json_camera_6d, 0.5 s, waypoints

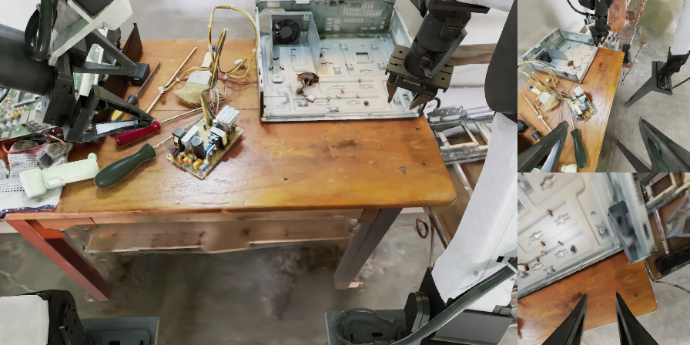R 267 -135 678, 1 47 88, 92 35 -19, 35. L -148 -95 428, 76 13 64, 34 76 -55, 91. Camera 548, 2 -58 -81
{"right": {"position": [0.267, -0.135, 0.678], "rotation": [0.398, -0.813, 0.425, 0.917, 0.350, -0.191], "gripper": 0.035}, "left": {"position": [-0.148, -0.095, 0.428], "rotation": [0.556, -0.637, -0.533, 0.341, 0.760, -0.552], "gripper": 0.091}}

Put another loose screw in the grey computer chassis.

{"right": {"position": [0.313, -0.074, 0.616], "rotation": [0.678, -0.601, 0.424, 0.735, 0.563, -0.377], "gripper": 0.036}, "left": {"position": [-0.148, -0.095, 0.428], "rotation": [0.556, -0.637, -0.534, 0.340, 0.761, -0.553], "gripper": 0.092}}
